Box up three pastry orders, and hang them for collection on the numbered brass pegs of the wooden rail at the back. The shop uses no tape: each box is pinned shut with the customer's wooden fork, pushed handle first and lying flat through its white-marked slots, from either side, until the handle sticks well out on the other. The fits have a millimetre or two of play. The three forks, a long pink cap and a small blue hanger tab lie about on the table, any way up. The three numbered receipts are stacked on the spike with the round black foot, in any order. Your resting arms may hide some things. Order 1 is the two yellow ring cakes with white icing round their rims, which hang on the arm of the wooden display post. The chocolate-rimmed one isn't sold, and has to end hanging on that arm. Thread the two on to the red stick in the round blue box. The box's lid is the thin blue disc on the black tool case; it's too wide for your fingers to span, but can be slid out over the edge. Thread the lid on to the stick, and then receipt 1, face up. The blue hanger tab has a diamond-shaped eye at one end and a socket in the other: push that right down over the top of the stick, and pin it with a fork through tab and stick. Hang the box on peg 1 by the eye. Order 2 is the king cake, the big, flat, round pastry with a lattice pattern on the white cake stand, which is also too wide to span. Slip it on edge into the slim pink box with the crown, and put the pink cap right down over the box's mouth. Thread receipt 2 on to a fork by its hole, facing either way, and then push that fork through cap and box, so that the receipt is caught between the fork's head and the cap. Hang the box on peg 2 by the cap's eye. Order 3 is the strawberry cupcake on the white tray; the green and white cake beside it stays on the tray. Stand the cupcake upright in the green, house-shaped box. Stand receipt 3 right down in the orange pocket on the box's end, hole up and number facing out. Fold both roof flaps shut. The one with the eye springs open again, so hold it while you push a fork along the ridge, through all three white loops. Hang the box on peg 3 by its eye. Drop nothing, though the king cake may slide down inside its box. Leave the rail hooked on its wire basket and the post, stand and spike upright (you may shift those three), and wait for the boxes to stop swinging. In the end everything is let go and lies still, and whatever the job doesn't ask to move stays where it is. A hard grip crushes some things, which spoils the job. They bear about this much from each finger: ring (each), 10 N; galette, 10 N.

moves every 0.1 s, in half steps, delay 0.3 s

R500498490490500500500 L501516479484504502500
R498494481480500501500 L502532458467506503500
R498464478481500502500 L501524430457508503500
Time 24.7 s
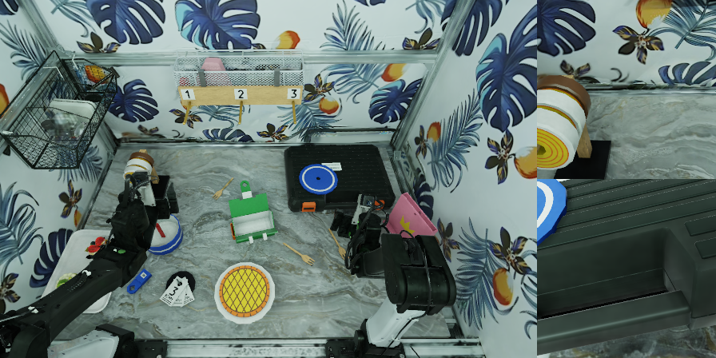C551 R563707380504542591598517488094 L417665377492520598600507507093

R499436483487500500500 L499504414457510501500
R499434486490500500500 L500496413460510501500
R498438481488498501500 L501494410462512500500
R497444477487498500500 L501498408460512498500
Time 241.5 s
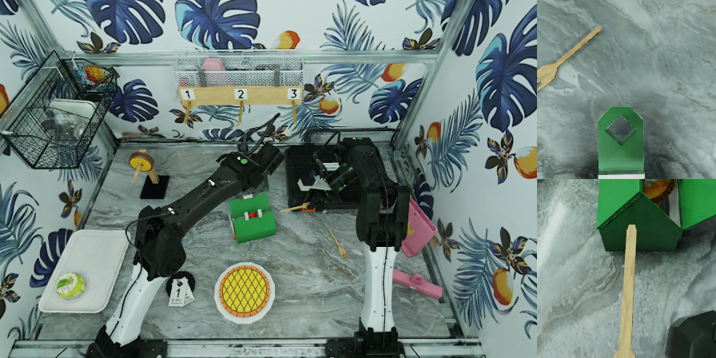C551 R527696381433572480474502596020 L480685393486582555597500525049

R474480513502504519490
R475480507501504517490
R478482505500504516490
R482486504501504512490
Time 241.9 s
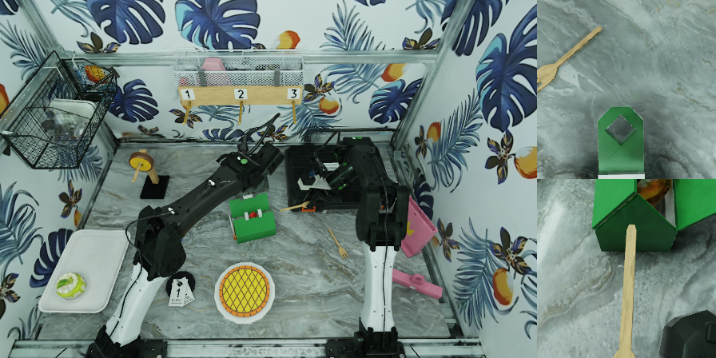C551 R526696382432571481474501597020 L480685393486582555597500525049

R488490504502502509490
R492496503
R498498501
hold
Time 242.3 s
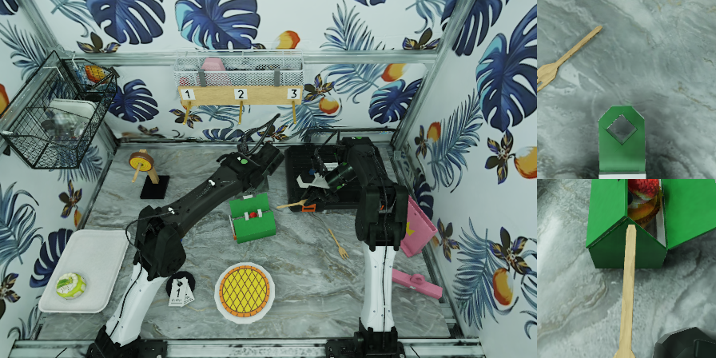C551 R524694383427566482475499597020 L480686393486582555597501525049

hold
hold
hold
hold
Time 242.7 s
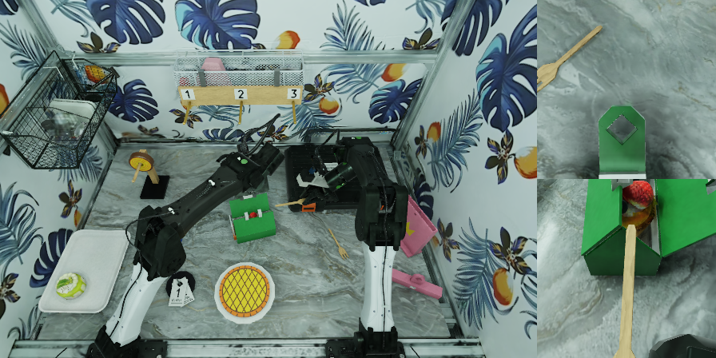C551 R523693383426565483476498597020 L480686393486582555597501525049

L504506512502502496500
L507512522503502495500
L502526532503502495500
L500536536
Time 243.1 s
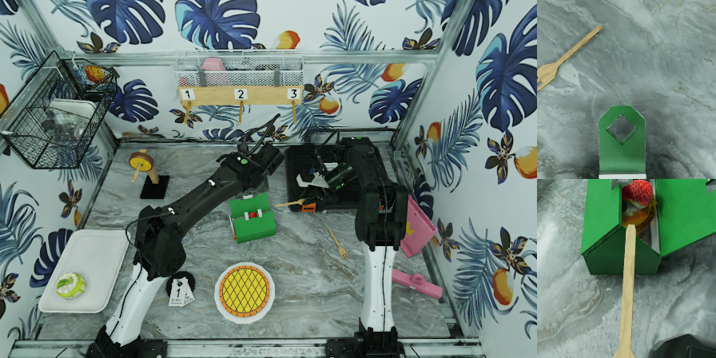C551 R523694383426565482476499597020 L480686393486582555597501525049

L500542528
L501542524
L506540521497504500500
L506538518
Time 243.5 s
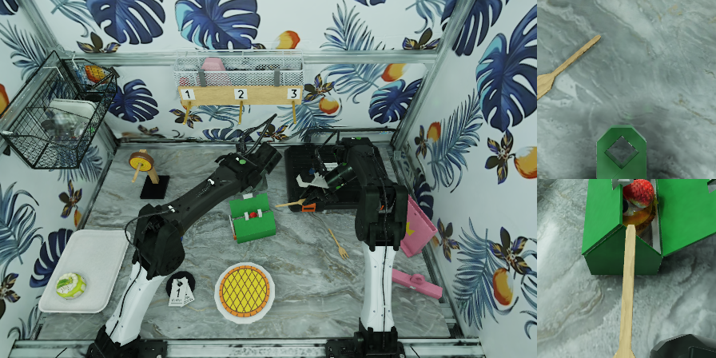C551 R523694383426565482476499597020 L478689397486581556597499526049

L506534513
L506526513
L507524512
L504528512
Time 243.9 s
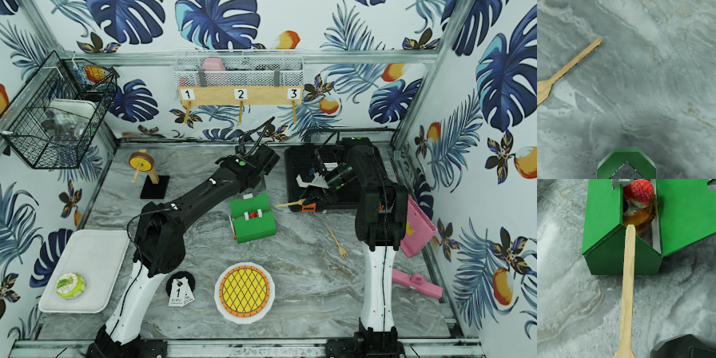C551 R523694383426565482476499597020 L477693399485581556597500525049

L505530509496502498500
L504532505494502499500
L504530505494502499500
L505524503494502499485
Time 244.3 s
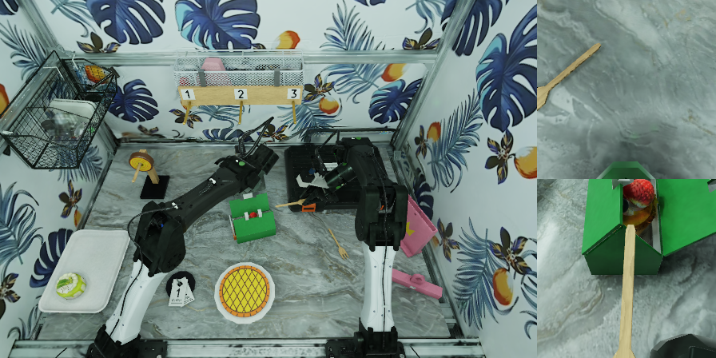C551 R523694383427566482476499597020 L477694401485581557597500525049

L505520503494502499485
L505518503496502498492
L507514502
L507510502
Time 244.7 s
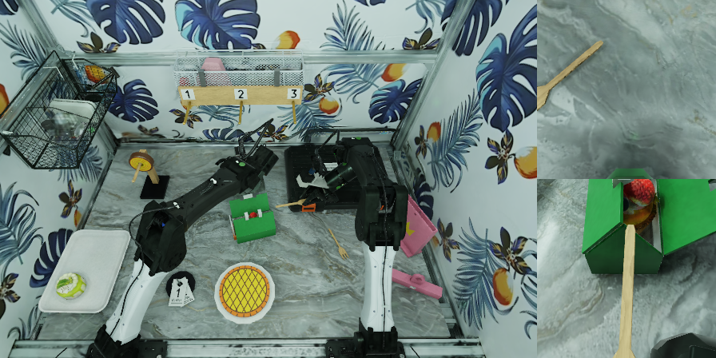C551 R523694383427566482476499597020 L477696401485581556597501526036

L505510503
L505508503
L505502503
L505494503
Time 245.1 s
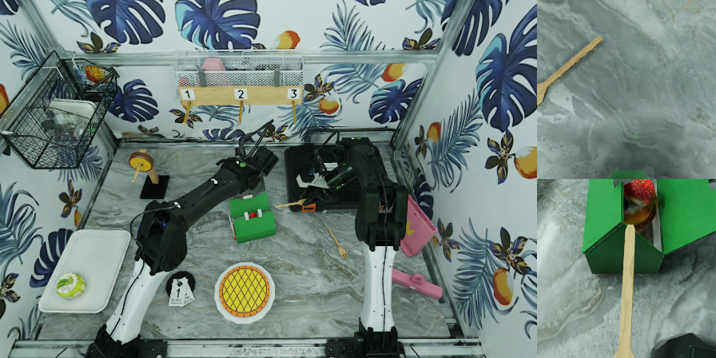C551 R523694383427566482476499597020 L477698401485582555597501525035

L504492505
L502492503
L501496502
hold
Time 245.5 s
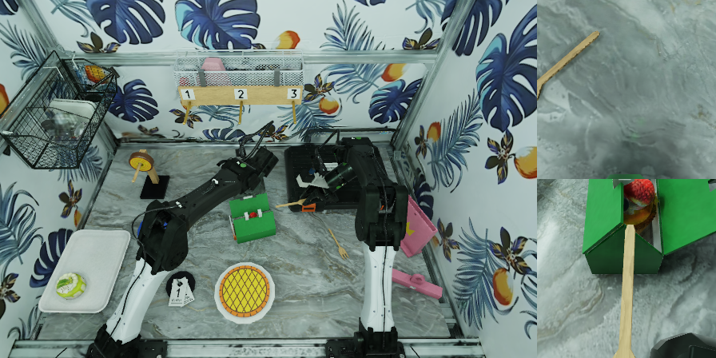C551 R523694383427566482476499597020 L477698401486583554597500525035

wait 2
L500498500500500500495
L500498500500500500495
L500500500500500500495
hold
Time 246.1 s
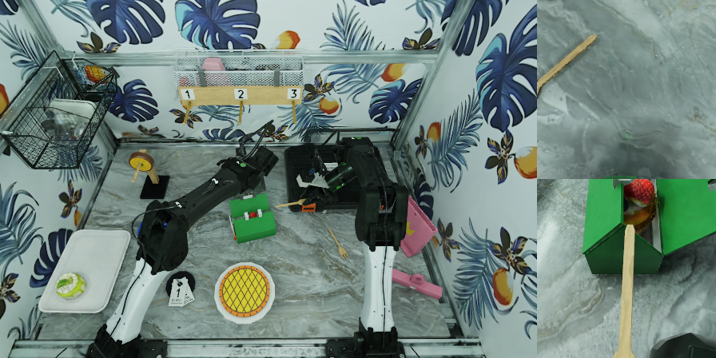C551 R523694383427566482476499597020 L477698401486583555597500525034

hold
hold
hold
L503470508516498498500
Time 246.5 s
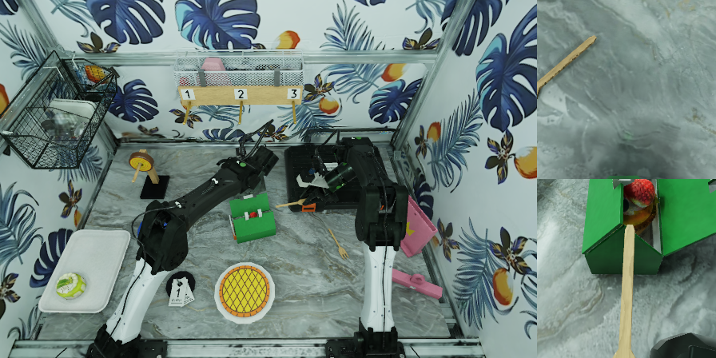C551 R523694383427566482476499597020 L477698401486582555597500525030

L510438515533496497500
L509428518538496496500
L506412518539494495500
L509404505547494498500
L508402491555494502500
L510406477562494507500
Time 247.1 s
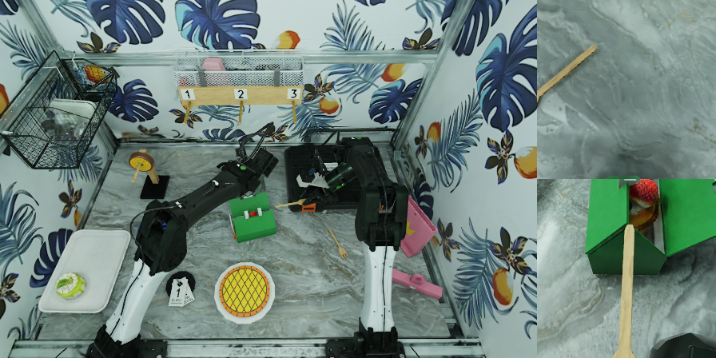C551 R523694383427566482476499597020 L477697403485578561597499525030

L512408473565494508500
L512418473566494509500
L510424471565494508500
L511428469565494508500
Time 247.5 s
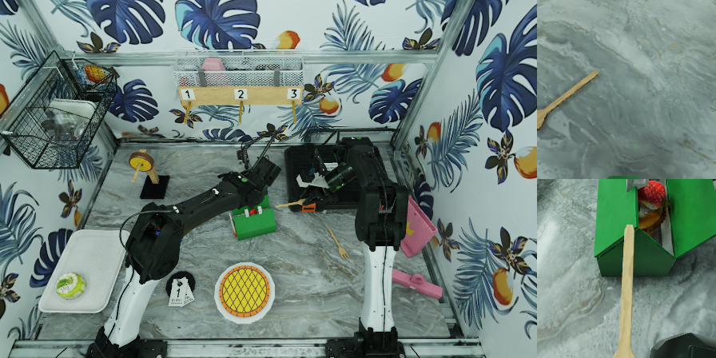C551 R523694383427566482476499597020 L478692400481563576597498526030

L513432464562494507500
L511446459555496508500
L510460451546496507500
L509476447533498507500
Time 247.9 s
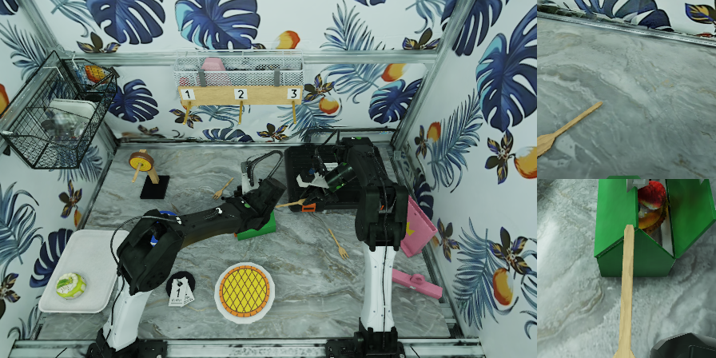C551 R523694383427566482476499597020 L480689395477539589597499526030

L505492442521500507500
L505502442511500507500
L504510443503500508500
L500512454498500507500
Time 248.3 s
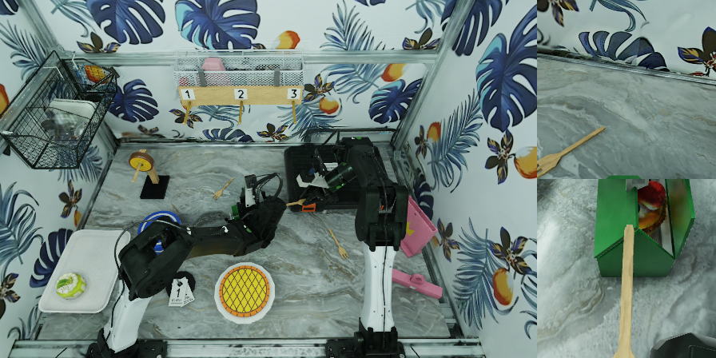C551 R523694383427566482476499597020 L481687389475520595596498526030

L501514456496502508500
L499516457495502507500
L499518457495502507500
L499520460493502508500
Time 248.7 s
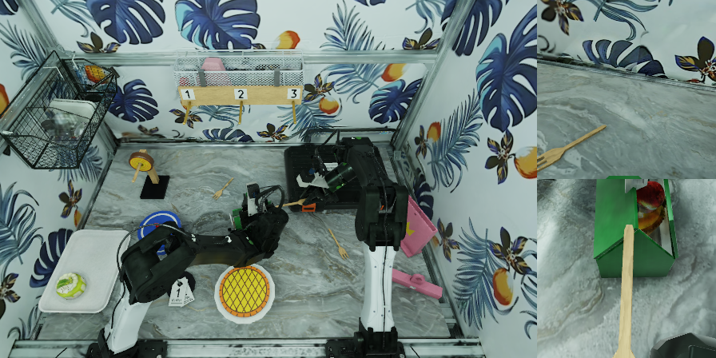C551 R523694383427566482476499597020 L482686384474516595596497527030

L499520463493504508500
L500522464493504508500
L500522467493504508500
L499522470493504508500
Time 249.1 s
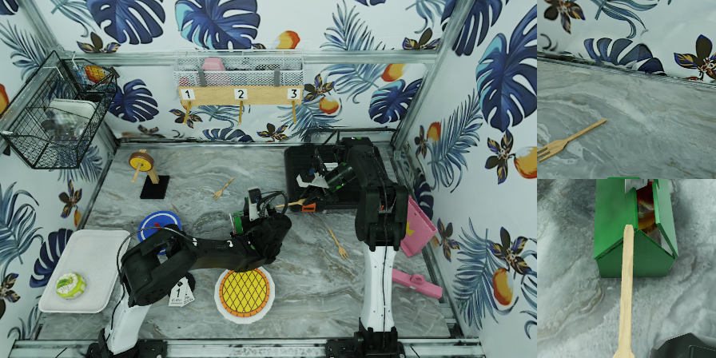C551 R523694383427566482476499597020 L484687380473516595596497527030

L500522474493506508500
L500520477493506508500
L498518481492506506500
L496518482492506506500
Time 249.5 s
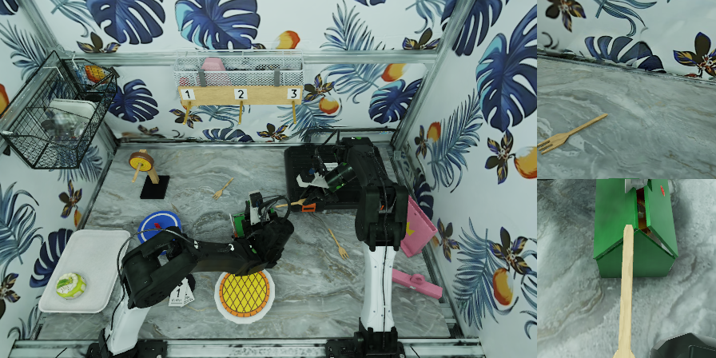C551 R523694383427566482476499597020 L484687378473515595596497527030

L498518484492506506500
L496518485492506506500
L496516488493504508500
L495512494495502507500
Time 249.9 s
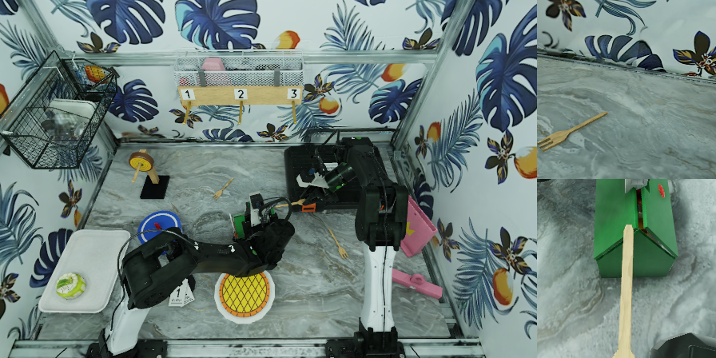C551 R523694383427566482476499597020 L484688377474516595596497527030

L496512495495502507500
L495512497497500505500
L495512497497500505500
L496512498497500505500
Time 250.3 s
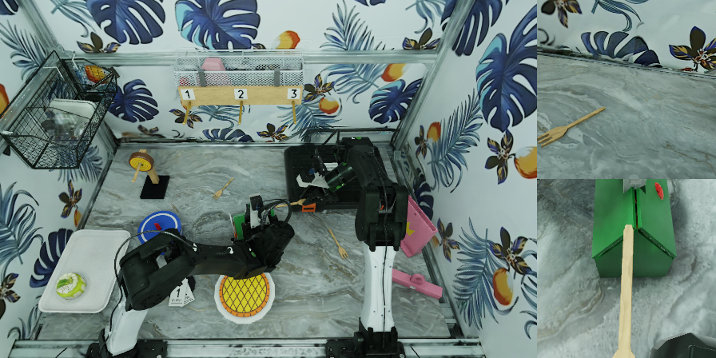C551 R523694383427566482476499597020 L485688376476517596597498525030

L496512498497500505500
L496512498497500505500
L496510498
L496510498
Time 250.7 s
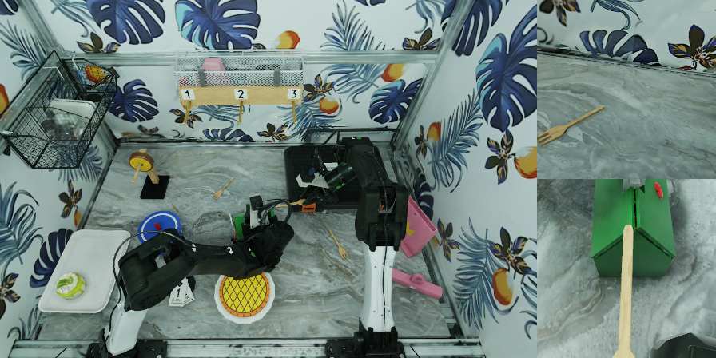C551 R523694383427566482476499597020 L485688376476517596597498524030

L496510498
L496510498
L496510498
L496510498
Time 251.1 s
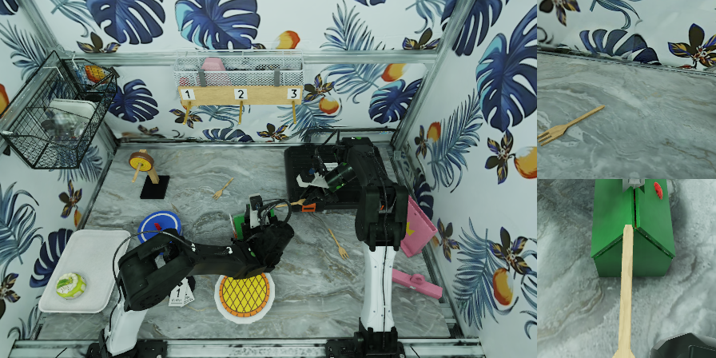C551 R523694383427566482476499597020 L485688376476518596597498524030

L496510498
L498510497
L496512495
L496512495
L498512494
L498512494
L498512494
L498510494
L498512494
L499512496
L499510496
L499510496
L499510496
L499510496
L499510496
L499510496
L499510496
L499510496
L499510496499498506494
L499510496499498506494
L499510496499500506494
L499510496499500506504
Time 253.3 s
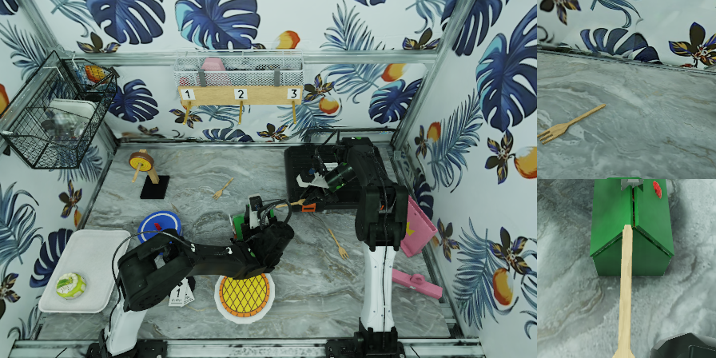C551 R523694383427566482476499597020 L484688375476518595597498524030

L499510496
L500510497
L500512497
L500512497
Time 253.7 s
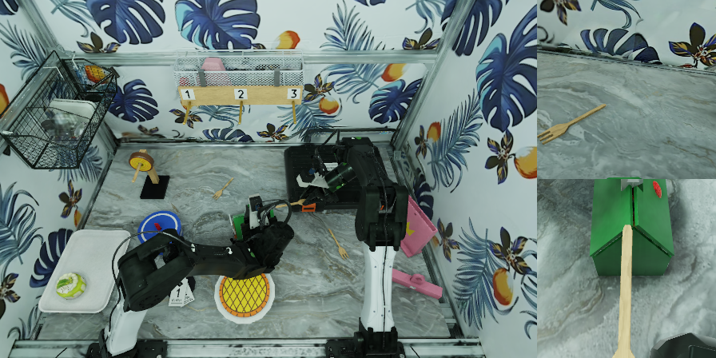C551 R523694383427566482476499597020 L484688375476518596597498524030

L500512497
L500512497
L500512497
L500512497
L500512497
L500512497
L500512497
L500512497
L500512497
L500512497
L500512497
L500512497
L500512497
L500512497
R493500501 L500512497
R486500501497500500490 L500512497
R477500500497498500490 L499512498
R470500501 L500512497
R468500502499496498490 L500512497
R477500506 L500512497
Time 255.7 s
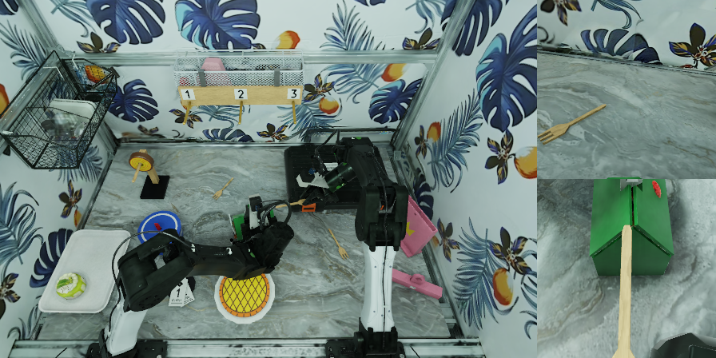C551 R523694383427566482476500597020 L484688375476518596597498524030

R481500508502498499490 L500512497
R481504508500498500490 L500512497
R478506507 L500512497
R478508507500496500490 L500512497
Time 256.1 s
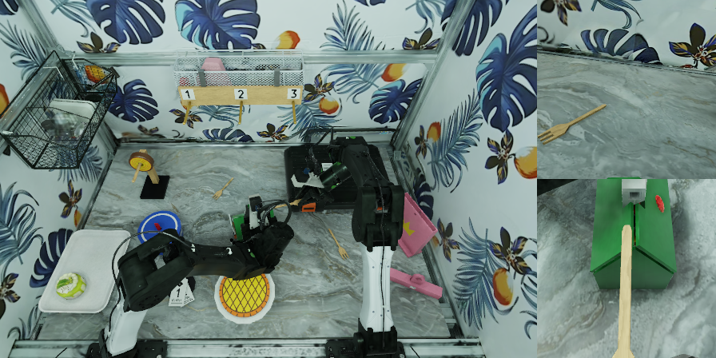C551 R519693382427566481474500597020 L484688375476518596597498524030

R478510507 L500512497
R485512507 L500512497
R489516506 L500512497
R491516505 L500512497
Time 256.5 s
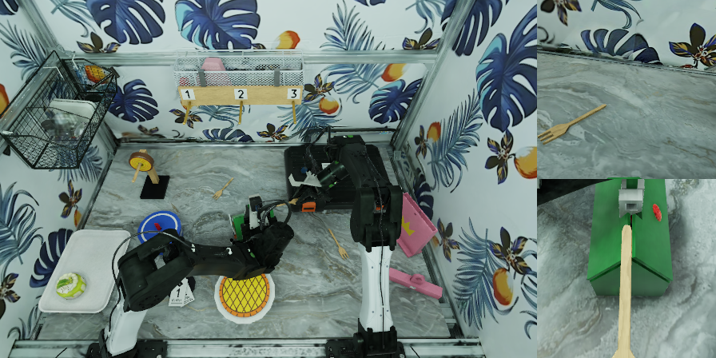C551 R517692382428566481473498596020 L484688375476518596597498524030

R492516506 L500512497
R492516506 L500512497
R492516506 L500512497
R491516505 L500512497
R494512502 L500512497
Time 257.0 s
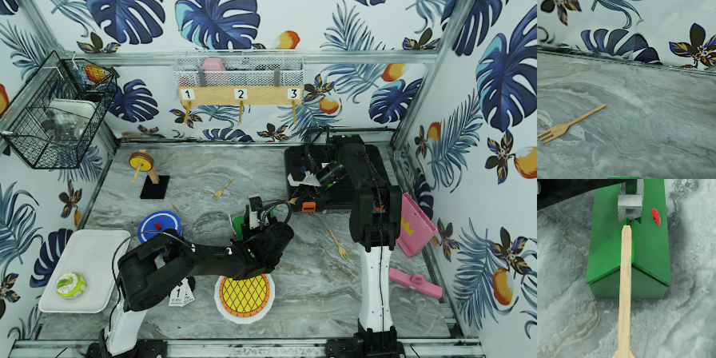C551 R517692383428566480473498596020 L484688375476518596597498525030

R497506502 L500512497
L500512497
L500512497
L500512497
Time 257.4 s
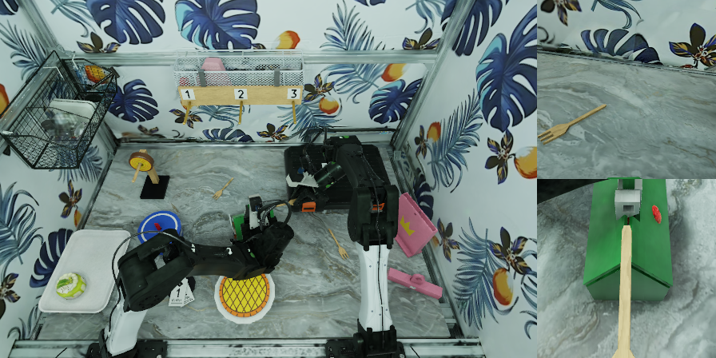C551 R516694383428566479472501596020 L484688375476518596597498525030

L500512497
L500512497
R497502502 L500512497
R494504505503500500490 L500512497
R488506501 L500512497
R483508501 L500512497
R485506497 L500512497
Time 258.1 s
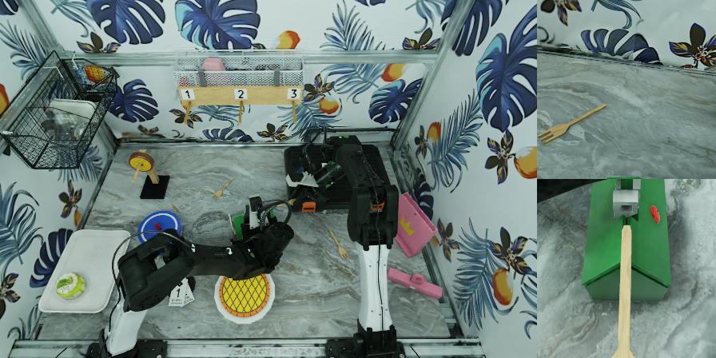C551 R516694383428566479472500596020 L484688375476517596597498525030

R488504491 L500512497
R491502489498500501490 L500512497
R495500491 L500512497
R495494494 L500512497
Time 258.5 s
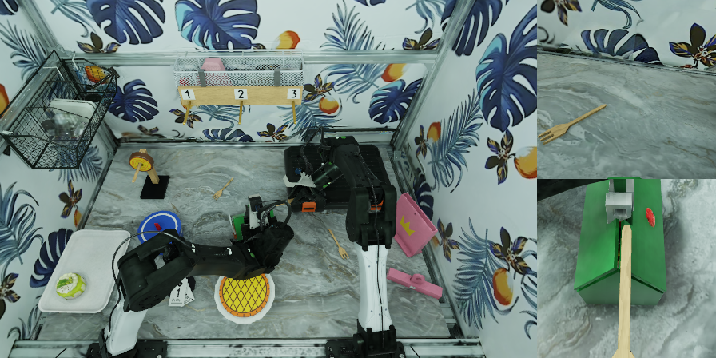C551 R514695384428567479472499596020 L484688375476517596597498525030

R496492495 L500512497
R496492495 L500512497
R496492495 L500512497
R496492495 L500512497
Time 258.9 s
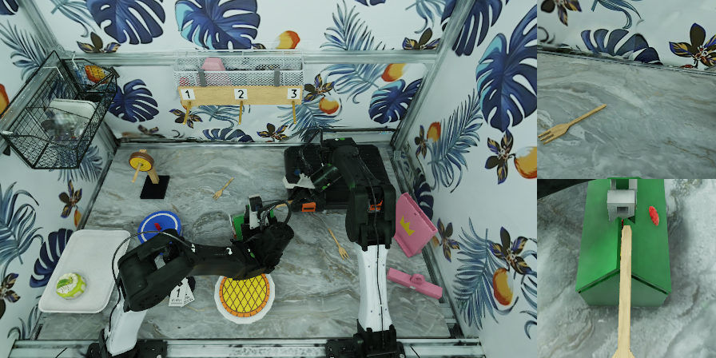C551 R514696383428566479472501596020 L484688375476517596597498525030

R498492494 L500512497
R499492496 L500512497
R499492496 L500512497
R499492498 L500512497
R503492500 L500512497
R504494502 L500512497
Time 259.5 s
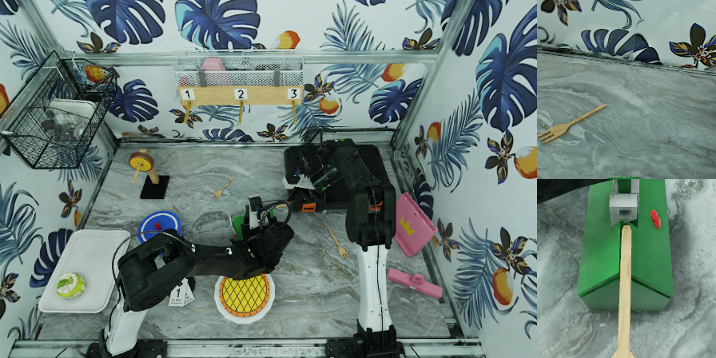C551 R513696382427565478472501596020 L484688375476517596597498525030

R504496502 L500512497
R504500502 L500512497
R504500502 L500512497
L500512497
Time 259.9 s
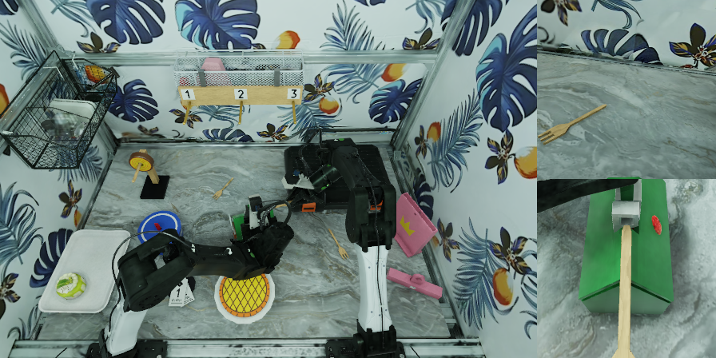C551 R513695382427566479472500596020 L484688375476517596597498525030

L500512497
L500512497
L500512497
R501496502 L500512497
R500496500 L500512497
R500494500 L500512497
R500494500 L500512497
R501494502 L500512497
R500494500 L500512497
R500494500 L500512497
L500512497
L500512497
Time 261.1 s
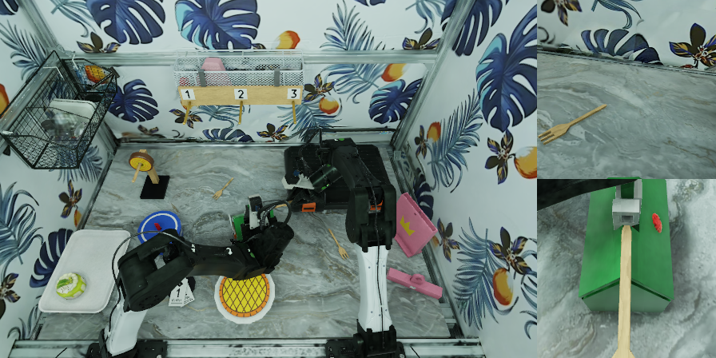C551 R513695382428566479472499596020 L484688375476517596597498525030

L500512497
L500512497
L500512497
L500512497
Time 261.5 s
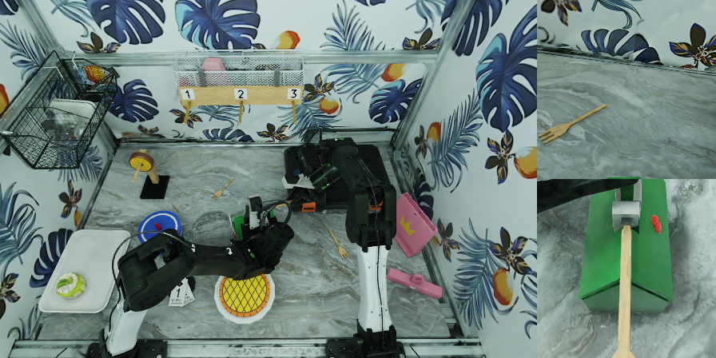C551 R513695382428566479472500596020 L484688375476517596597498525030

L500512497
L500512497
L500512497
L500512497
R497500502 L500512497
R497500502 L500512497
R493502501 L500512497
R492504499 L500512497
R489504499 L500512497
R488504497 L500512497
R483504495 L500512497
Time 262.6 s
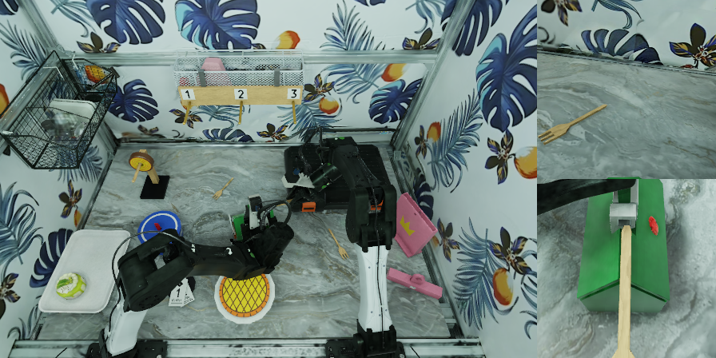C551 R513694383428566480472500596020 L484688375476517596597498525030

R481504495 L500512497
R482506494 L500512497
R485510494 L500512497
R489514493 L500512497
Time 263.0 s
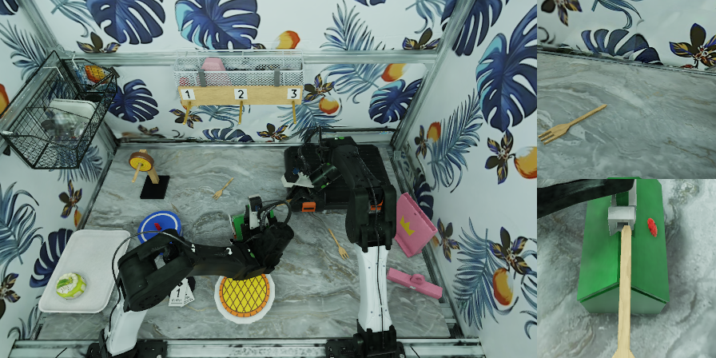C551 R512693383428566480473499596020 L484688375476517596597498525030

R491514495 L502512499
R491514495 L500512497
R491514495 L500512497
R491514495 L500512497
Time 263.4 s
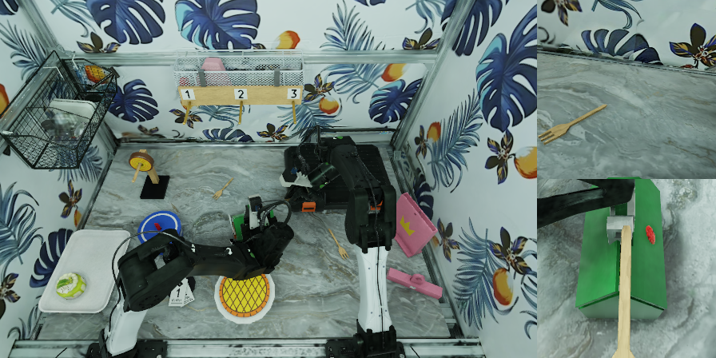C551 R511693382428566480473499596020 L484688375476517596597498525030

R492512496 L500512497
R495512497 L502512499
R496512498 L502512499
R499512498 L502512499
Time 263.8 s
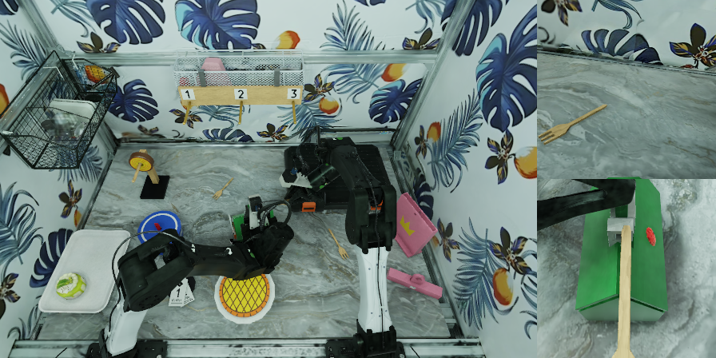C551 R510693382427565480473499596020 L484688375476517596597498525030

R504510499 L502512499
R507510499 L502512499
R508510501 L502512499
R508510501 L502512499
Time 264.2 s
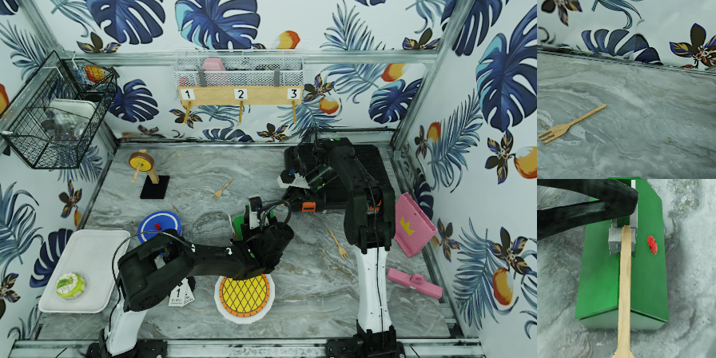C551 R509693382427565480472498596020 L484688375476517596597498525030

R507510499 L502512499
R506510501 L502512499
R506508501 L502512499
R506508501 L502512499
R506508501 L502512499
R506506501 L502512499
R503506500 L502512499
R503506500 L502512499
R502506499 L502512499
R502506499 L502512499
R502506499 L502512499
R502506499 L502512499
R502506499 L502512499
R502504499 L502512499
R502504499 L502512499
R502504499 L502510499
R502504499 L502512499
L502512499
L502512499
L502512499
L502512499
L502512499
R497502500 L502512499
R496502501 L502510499
R493502501 L502512499
R490500500 L502512499
R487500500 L502512499
R484500500 L502512499
R483498498 L502512499
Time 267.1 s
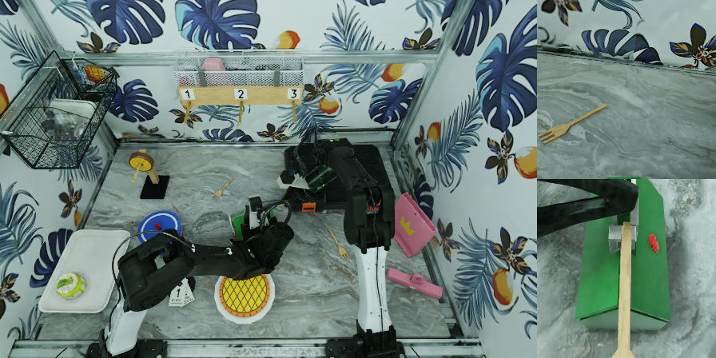C551 R509694381427565479472500596020 L484688375476517596597498525030

R482498496 L502512499
R482494496 L502512499
R483490498506496501490 L502510499
R483486498506496501490 L502510499
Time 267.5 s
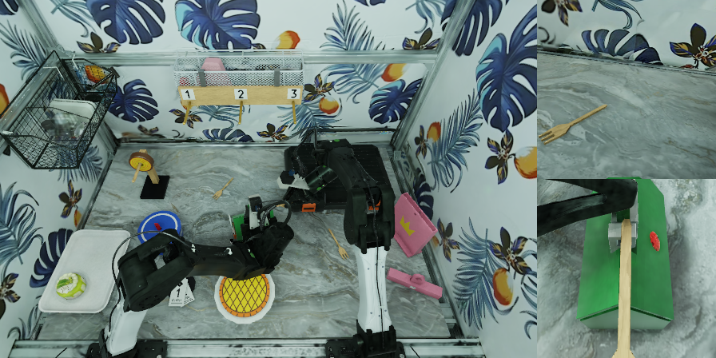C551 R509695381427565479474502596020 L484688375476517596597498525030

R483484498506496501490 L502512499
R483482498507496502490 L502512499
R484482500507496502490 L502512499
R484482500505498503490 L502512499
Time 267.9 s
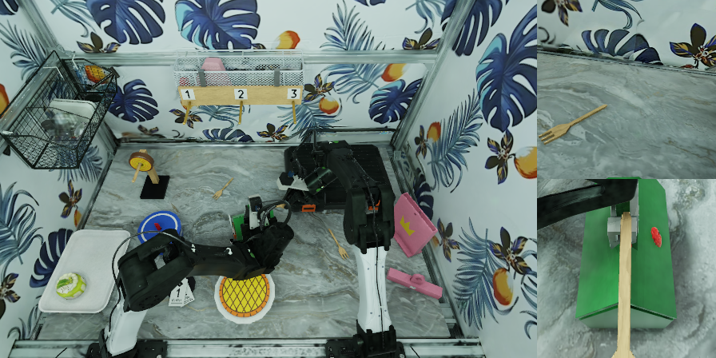C551 R509696381428566479473502596020 L484688375476517596597498525030

R487482500505498503490 L502510499
R487480500504498505490 L502510499
R490482500 L503510500
R492482499 L503510500
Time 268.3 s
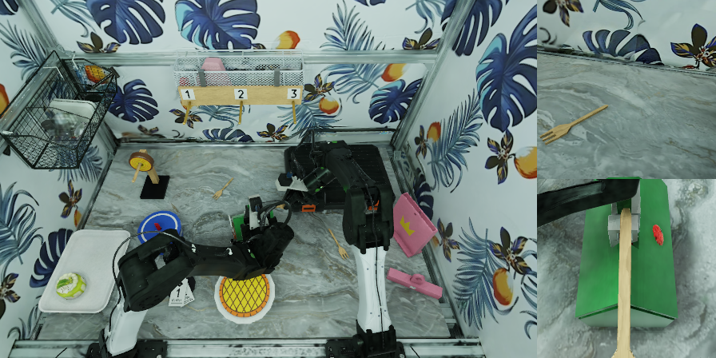C551 R508697381429567479472502596020 L484688375475517595597499525030

R492484499502500506490 L503510500
R493484501501500507490 L504510502
R494484499501502507490 L504510502
R494484499501502507490 L504510502
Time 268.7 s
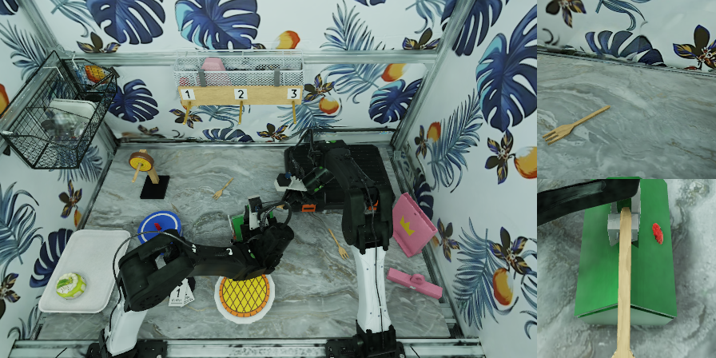C551 R508696381430568479472501596020 L484688375474516595597499526030

R494484499501502507490 L504510502
R494486499501502507490 L504510502
R494486499501502507490 L504510502
R494488499 L504510502
R496492501 L504510502
